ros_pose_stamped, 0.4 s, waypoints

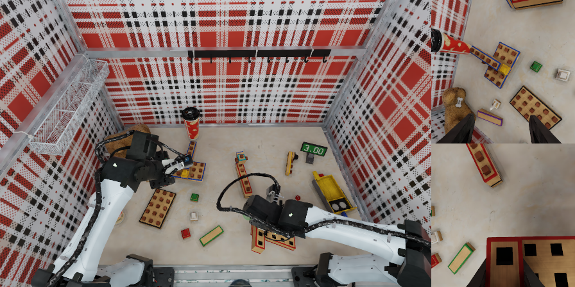R 176 -95 134, 46 11 -88, -26 -93 -25, 31. L 284 212 274, 53 -26 -81, -84 -29 -46, 59. Camera -122 57 899, 64 0 -77, -1 -100 -1
right_pose: {position: {x: 0.1765, y: -0.0955, z: 0.1340}, orientation: {x: -0.957, y: 0.160, z: -0.223, w: 0.096}}
right_gripper: {position: 0.0313}
left_pose: {position: {x: 0.2842, y: 0.2118, z: 0.2736}, orientation: {x: -0.744, y: 0.593, z: -0.300, w: 0.068}}
left_gripper: {position: 0.0588}

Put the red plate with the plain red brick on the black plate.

right_pose: {position: {x: 0.1868, y: -0.0456, z: 0.1740}, orientation: {x: -0.942, y: 0.206, z: -0.095, w: 0.245}}
right_gripper: {position: 0.0179}
left_pose: {position: {x: 0.2739, y: 0.1719, z: 0.3136}, orientation: {x: -0.645, y: 0.601, z: -0.468, w: 0.063}}
left_gripper: {position: 0.0593}
